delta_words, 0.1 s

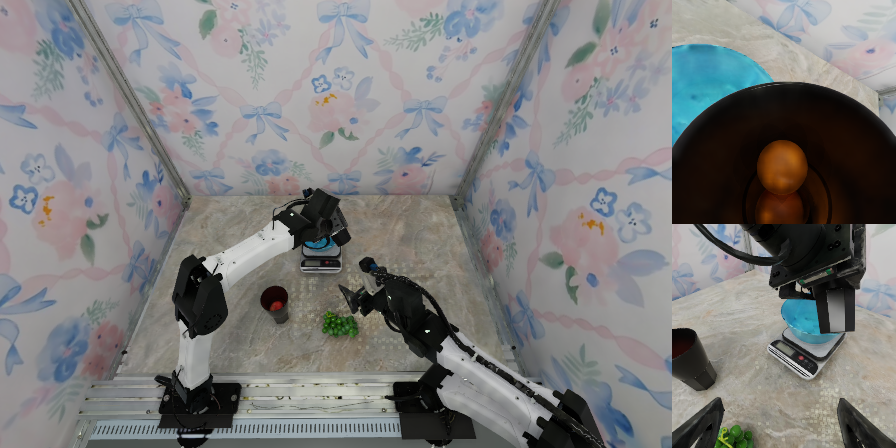R 50 687 367, -61 34 72, 77 1 64, 83. L -10 692 561, 28 70 65, 84 -51 18, 69. Camera 885, 0 78 63, 100 0 0

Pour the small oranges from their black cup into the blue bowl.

R right 0 open 1 L right 8 up 6 near 4 tipnear 1 tipright 2 close 41
